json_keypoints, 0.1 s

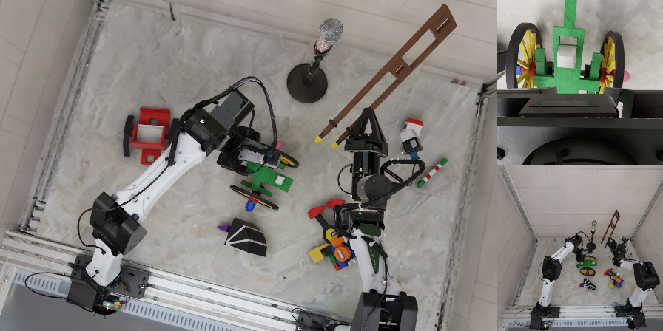R 529 -218 249, 98 17 5, -14 58 80, 10. L 382 10 141, -9 -53 -84, 99 -12 -4, 54. Camera 236 -15 1139, 13 3 -99, 24 -97 0
{"right": {"points": [410.5, -239.0, 242.8, 530.7, -226.8, 236.8, 526.4, -209.5, 260.8]}, "left": {"points": [393.6, 73.9, 241.5, 419.0, 5.8, 139.2, 345.9, 14.4, 141.8]}}

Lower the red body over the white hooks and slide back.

{"right": {"points": [410.5, -239.0, 242.8, 529.9, -223.8, 240.6, 527.1, -212.2, 256.7]}, "left": {"points": [415.0, 144.1, 264.4, 452.3, 80.3, 162.9, 378.4, 78.1, 164.0]}}
